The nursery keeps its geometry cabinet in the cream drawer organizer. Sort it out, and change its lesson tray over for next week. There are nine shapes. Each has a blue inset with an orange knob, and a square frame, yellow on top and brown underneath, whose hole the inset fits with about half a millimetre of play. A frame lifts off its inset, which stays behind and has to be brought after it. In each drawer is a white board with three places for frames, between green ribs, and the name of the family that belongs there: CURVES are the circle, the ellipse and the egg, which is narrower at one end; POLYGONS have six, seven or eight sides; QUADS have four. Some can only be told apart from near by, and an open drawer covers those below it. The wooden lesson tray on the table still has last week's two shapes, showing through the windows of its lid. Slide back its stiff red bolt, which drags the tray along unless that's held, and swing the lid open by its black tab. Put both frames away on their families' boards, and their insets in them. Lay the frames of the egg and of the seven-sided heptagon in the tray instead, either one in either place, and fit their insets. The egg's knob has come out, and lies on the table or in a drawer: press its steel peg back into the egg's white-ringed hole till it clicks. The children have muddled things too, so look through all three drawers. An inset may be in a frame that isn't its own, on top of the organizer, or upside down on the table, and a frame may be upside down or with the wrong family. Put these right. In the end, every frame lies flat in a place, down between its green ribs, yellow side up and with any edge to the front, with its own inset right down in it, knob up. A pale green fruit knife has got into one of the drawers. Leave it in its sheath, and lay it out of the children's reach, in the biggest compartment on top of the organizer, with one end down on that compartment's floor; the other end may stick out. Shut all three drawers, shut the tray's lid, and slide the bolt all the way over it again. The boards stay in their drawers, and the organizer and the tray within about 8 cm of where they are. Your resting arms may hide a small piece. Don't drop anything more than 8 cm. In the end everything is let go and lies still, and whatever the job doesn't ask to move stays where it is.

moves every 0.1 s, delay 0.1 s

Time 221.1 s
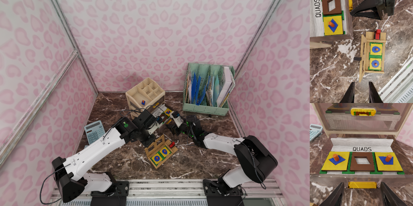C550 R521688367435541563569499572063 L493668333531591528567500426026

R503497497 L503468537502496498516
R508494493 L498469532501496499515
R511491490 L494468528500496499508
R510492491 L496477517
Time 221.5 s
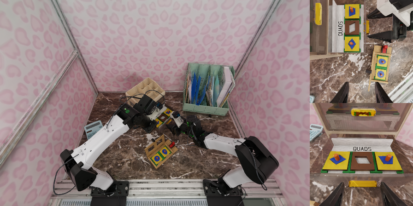C550 R522687367435541564569499572063 L494658347530589534573502431043

R509494492 L499480518499499500516
R508497491499499500500 L501482520499499500516
R508498489 L504476530500498499508
R506485487502498504500 L510484533500499498500
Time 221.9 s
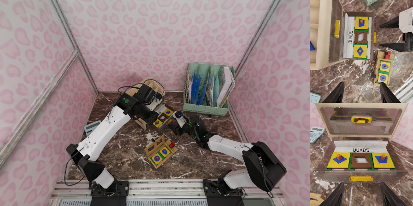C550 R524683365435540565570498571063 L495650356529588537576502434058

R503475486504497507500 L517494532500502498500
R501469486506497508500 L520503529499503498500
R499463486508497511500 L524512526499504498500
R497460486509496513500 L525515524501505497500
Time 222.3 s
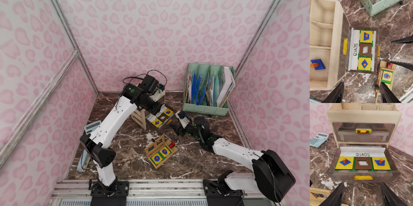C550 R526676361432534566569498572063 L499648366530588538576502436058

R497464487508496513500 L524514519502505497500
R498459487510496514500 L524515519503505496500
R499455485511496516500 L524520519503504496500
R499459485510497515500 L522521516502504497500
